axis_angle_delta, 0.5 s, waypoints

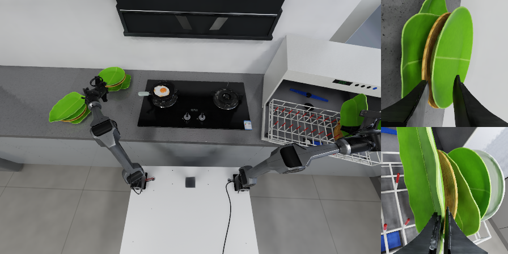R 154 -749 260, 49 -65 -58, -53 -75 40, 4. L 529 549 107, 86 14 -49, 49 5 87, 26. Camera -177 6 865, 48 0 -88, 1 -100 1

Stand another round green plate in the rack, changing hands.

right position: 0.3 -0.3 -3.9; rotation: 0.16 0.97 -0.19 4.7; gripper: 0.0
left position: 3.0 0.2 -2.0; rotation: -0.11 -0.99 -0.07 3.5
